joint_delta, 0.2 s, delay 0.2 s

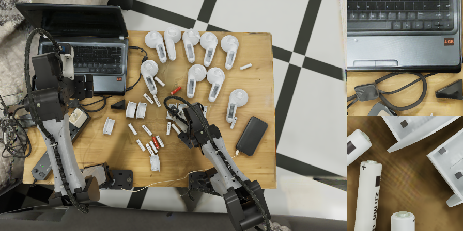R joints 25 64 28 -37 -8 -21, 180 -91 28, 21 25 -95, 73 -68 -2, 11. L joints 13 77 99 -84 5 12, 277 248 306, 48 2 -88, -1 -100 -2, 93. Camera -17 -50 1263, 20 1 -98, 2 -100 0

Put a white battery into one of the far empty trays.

R460547649324554708494
